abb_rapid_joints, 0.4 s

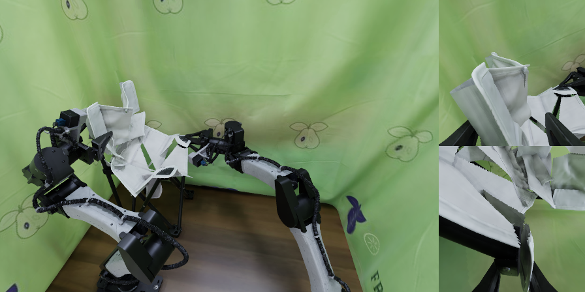R joints 41 132 113 19 -44 -93, 407 210 301, 8 100 1, -7 -1 100, 29. L joints 75 47 50 48 83 -31, 196 394 458, 98 -18 9, -14 -93 -34, 70. Camera -262 -47 799, 79 16 -60, 20 -98 0
T_ROB_R: MoveAbsJ [41.1,131.5,113.3,19.2,-44.3,-93.3], vmax, fine, tool0;
T_ROB_R: g_MoveTo 29.2;
T_ROB_L: MoveAbsJ [75.2,47.2,49.9,48.4,83.4,-30.7], vmax, fine, tool0;
T_ROB_L: g_MoveTo 70.3;

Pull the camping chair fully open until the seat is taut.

T_ROB_R: MoveAbsJ [41.1,132.4,113.4,18.1,-44.4,-94.6], vmax, fine, tool0;
T_ROB_R: g_MoveTo 17.6;
T_ROB_L: MoveAbsJ [73.6,42.6,57.6,18.6,74.7,-9.1], vmax, fine, tool0;
T_ROB_L: g_MoveTo 70.4;
